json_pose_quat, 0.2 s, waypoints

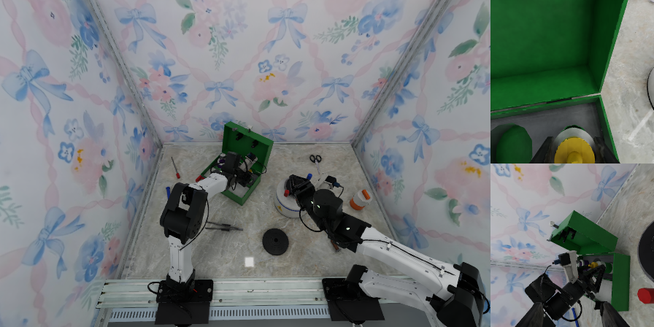R 304 -94 279, 92 31 -26, -12 -40 -91, 52. L 470 63 96, 53 -52 -67, -70 -72 0, 36. Camera -94 95 902, 61 -2 -79, -1 -100 1
{"right": {"position": [0.304, -0.094, 0.279], "rotation": [0.426, -0.715, 0.344, -0.435], "gripper": 0.052}, "left": {"position": [0.470, 0.063, 0.096], "rotation": [0.151, 0.847, -0.344, 0.377], "gripper": 0.036}}

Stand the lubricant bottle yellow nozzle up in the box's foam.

{"right": {"rotation": [0.423, -0.715, 0.345, -0.437]}, "left": {"position": [0.471, 0.062, 0.089], "rotation": [0.152, 0.848, -0.343, 0.375], "gripper": 0.024}}
